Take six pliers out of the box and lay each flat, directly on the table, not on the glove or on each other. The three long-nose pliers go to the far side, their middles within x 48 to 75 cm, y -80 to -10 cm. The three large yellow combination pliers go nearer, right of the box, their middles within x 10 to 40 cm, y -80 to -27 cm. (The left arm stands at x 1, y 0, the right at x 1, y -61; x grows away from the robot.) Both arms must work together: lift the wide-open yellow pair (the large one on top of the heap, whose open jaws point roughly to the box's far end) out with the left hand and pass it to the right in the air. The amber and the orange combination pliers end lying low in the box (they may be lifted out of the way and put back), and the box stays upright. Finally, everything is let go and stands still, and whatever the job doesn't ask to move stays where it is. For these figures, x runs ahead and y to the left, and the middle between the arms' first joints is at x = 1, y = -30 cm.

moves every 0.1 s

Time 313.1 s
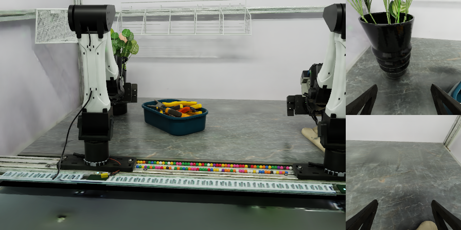C517 R612583551504542591600499496092 L450576569497536593600497505093

L506485489495505502488
L512471478490510504488
L518457470486515506482
L522453470484518506488
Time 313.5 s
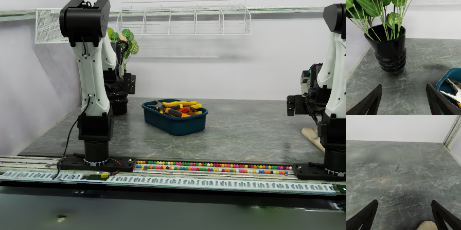C517 R612583551504542591600499496092 L452563564502539592600501498074

L524477469478519507488
L525502466473520508494
L526515465471520508490
L526512466473520508493
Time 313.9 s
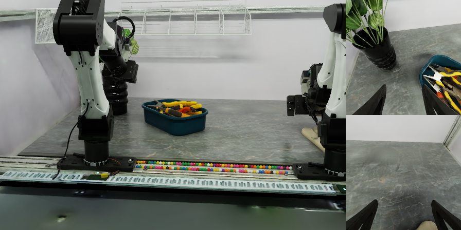C517 R612583551504542591600499496092 L459559557513558581598505480061

L526502469477521507490
L526499471479521507493
L524501472479520507490
L524502471479520507494
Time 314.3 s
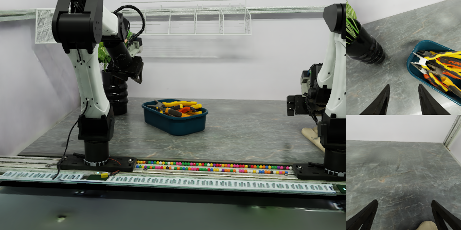C517 R612583551504542591600499496092 L466557551522573565592507461049

L522500472480519507490
L519499474482517506493
L516498476485515504500
L511499481489510503500
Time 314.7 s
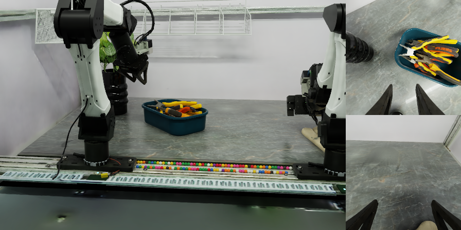C517 R612583551504542591600499496092 L471557546526583549585505447041

L510498483491509502493
L510496486492508501493
L510494488492508501500
L510494489493508501500
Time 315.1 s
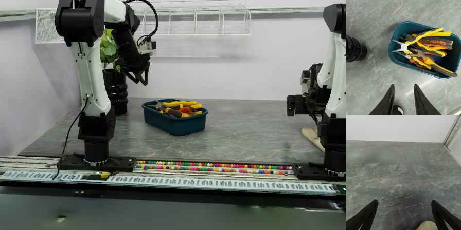C517 R612583551504542591600499496092 L473557543526587541581503442035

L511494488493508501500
L510494488493508501500
L508494490495506500500
L505495493496504500500
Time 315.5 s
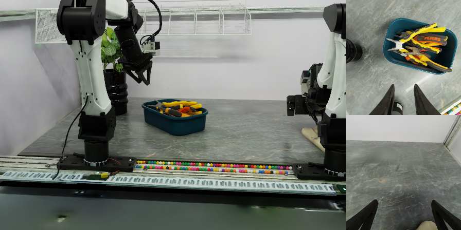C517 R612583551504542591600499496092 L474557541526590535578501438035

L504496494497503499500
L504495495498503499500
L505494497499503499500
L504495497
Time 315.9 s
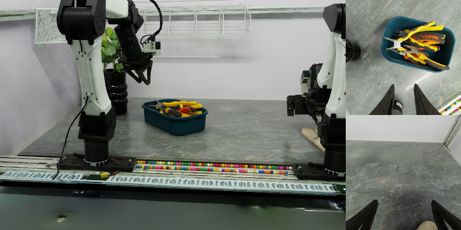C517 R612583551504542591600499496092 L475556540527590534577501436035

L503497498
hold
hold
hold
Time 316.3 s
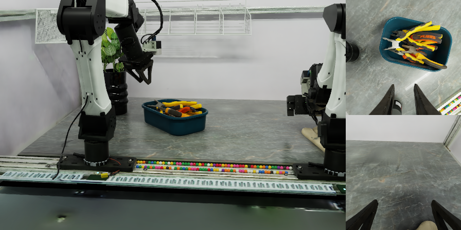C517 R612583551504542591600499496092 L475556540528590532576500435035

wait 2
L507502505502507502500
L513505510505515505500
L519507514507521507500
L519507517509523508500
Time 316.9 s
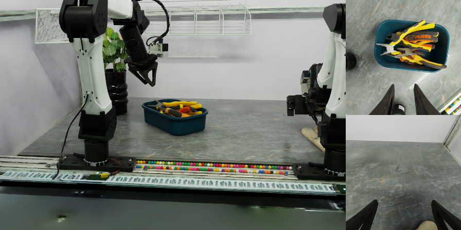C517 R612583551504542591600499496092 L480558541529591529566503425035

L518505520510523508500
L517503521511523509500
L516504521512524509500
L516505521512524510500
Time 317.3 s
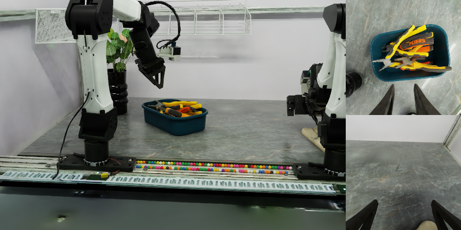C517 R612583551504542591600499496092 L487560546531591528544512411035

L516506520512524510500
L517505521511524510500
L517505521511524510500
L516505521511524510500
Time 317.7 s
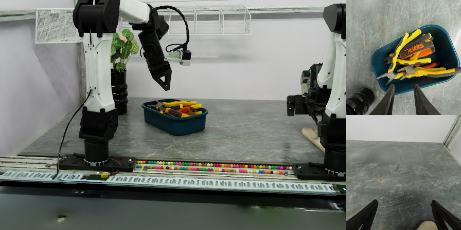C517 R612583551504542591600499496092 L494562551531591527519522404035

L514506519511523509500
L512506517510520508500
L510504515509517507500
L506502512507511506500
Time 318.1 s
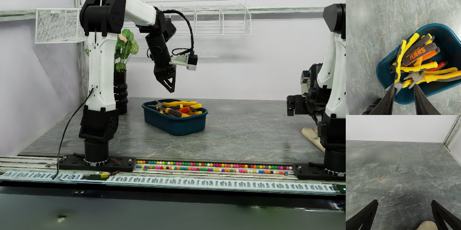C517 R612583551504542591600499496092 L499564554531591527498529404034

L505502511506509505500
L503502510505508505500
L504503510505508505500
L505504510505509505500
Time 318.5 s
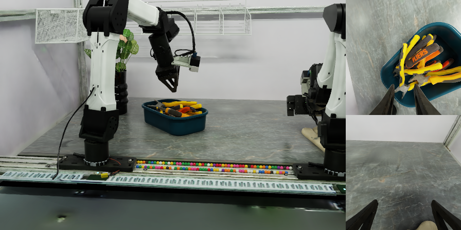C517 R612583551504542591600499496092 L501564556530591527487532406034

L505504509505509505500
L504504509504507504500
L501503508504504503500
L499502506503501502500
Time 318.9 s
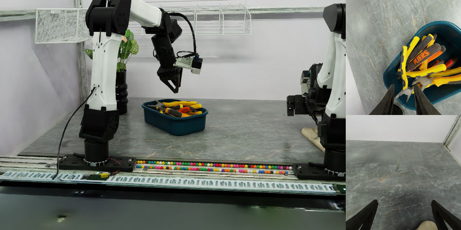C517 R612583551504542591600499496092 L503565557530592526480533408034

L498501505502500502500
L498501504
L498502504
L498502503
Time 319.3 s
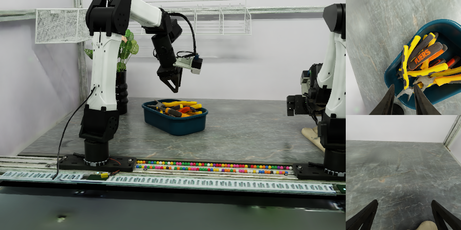C517 R612583551504542591600499496092 L503565558529592527479534408034

L499502503
L499501502
hold
hold
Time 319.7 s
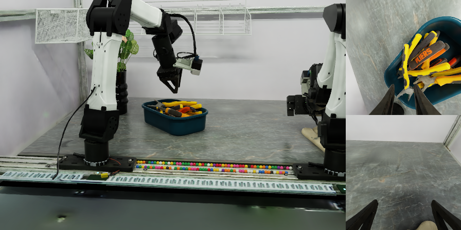C517 R612583551504542591600499496092 L502566558528592528479534408034

hold
L503505501503497507500
L506510501504494514500
L509515501506492520500
L506517502506489523500
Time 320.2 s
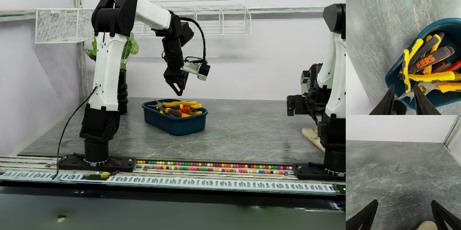C517 R612583551504542591600499496092 L506568558519593532475536410034

L498516503505487521500
L492513503505487518500
L488509503503490512500
L488506502502492508500
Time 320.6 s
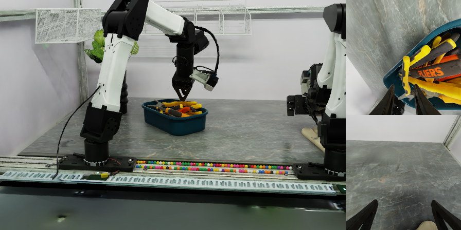C517 R612583551504542591600499496092 L508573559500593537476536410034

L490504501500495505500
L492504500500496503500
L494506500499497502500
L494508500499497502500
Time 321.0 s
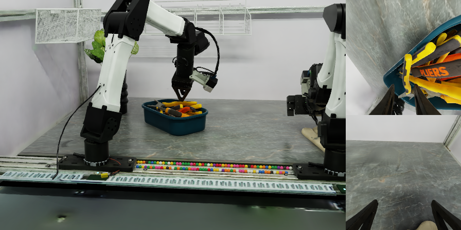C517 R612583551504542591600499496092 L508573560498592538477537410034

L494512501499497502500
L495515503499497501500
L494517503499497501500
L494519502499498502500
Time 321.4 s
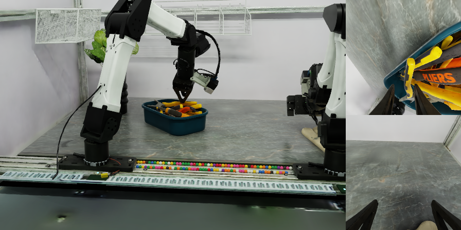C517 R612583551504542591600499496092 L509575561498592539477538410034

L493519501498498502500
L492519501498498502500
L491518501498498502500
L491518500498498502500
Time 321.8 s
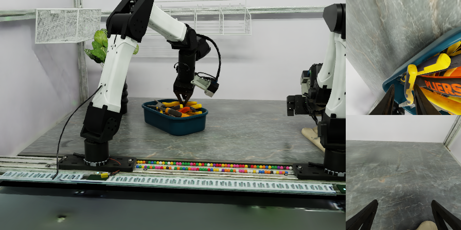C517 R612583551504542591600499496092 L509578563498592539477538410034

L490517500498498502500
L491514498497498502500
L490512498497498503500
L491510497497498502500
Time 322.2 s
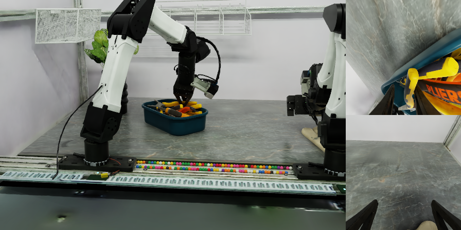C517 R612583551504542591600499496092 L509580563498592539478538410034

L491509497498498502500
L491508497498498502500
L491508497498498502500
L491507497498499502500
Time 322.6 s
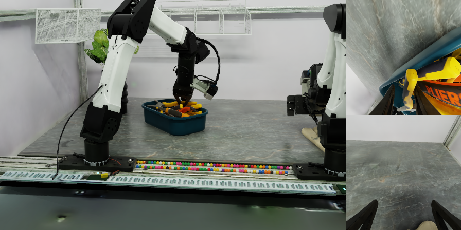C517 R612583551504542591600499496092 L508581563497592538478537410034

L493505497
L496503498
L498502497
L498502497
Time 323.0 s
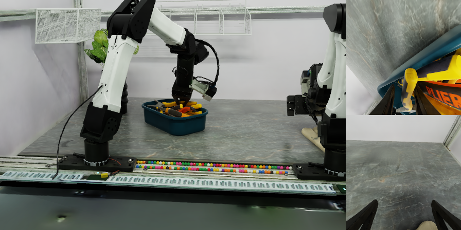C517 R612583551504542591600499496092 L507581563497592539478537410034

L498501497
L498501497
L498501497
L498501497
L499501498
L499501498
L499501498
L499501498
L499501498
L499501498
L499501498
L499501498
L499501498
L499501498
L499501498499500501466
L499500498499500500466
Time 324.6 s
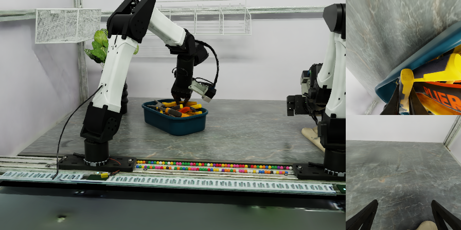C517 R612583551504542591600499496092 L507582562495592538478536409015

L502498501500500499486
L501498501500499499486
L501498501500499499486
L501498501
L501498501
L497494499504500501490
L493491498508500502490
L489486497511500502490
L486482498513500503490
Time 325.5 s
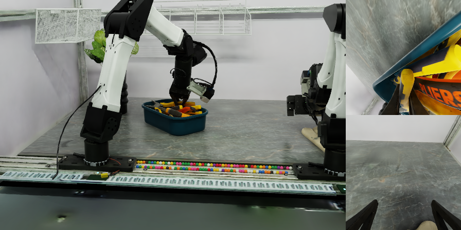C517 R612583551504542591600499496092 L505582561496591541478539411015

L487473505512500503490
L485466511511499504490
L485455514509499505490
L484442517510499505490
